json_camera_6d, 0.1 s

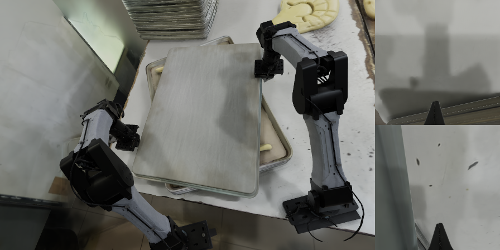R 330 -194 801, 21 35 91, 96 7 -25, 0. L -206 86 783, 27 49 83, 20 -87 45, 0. Camera 732, -24 -46 -86
{"right": {"position": [0.330, -0.194, 0.801], "rotation": [0.153, -0.934, 0.322, 0.965, 0.071, -0.253], "gripper": 0.000}, "left": {"position": [-0.206, 0.086, 0.783], "rotation": [-0.942, -0.047, 0.332, 0.201, -0.871, 0.448], "gripper": 0.000}}

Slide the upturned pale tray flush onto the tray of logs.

{"right": {"position": [0.324, -0.171, 0.770], "rotation": [0.189, -0.900, 0.393, 0.955, 0.075, -0.287], "gripper": 0.000}, "left": {"position": [-0.207, 0.092, 0.777], "rotation": [-0.943, -0.060, 0.326, 0.210, -0.870, 0.447], "gripper": 0.000}}
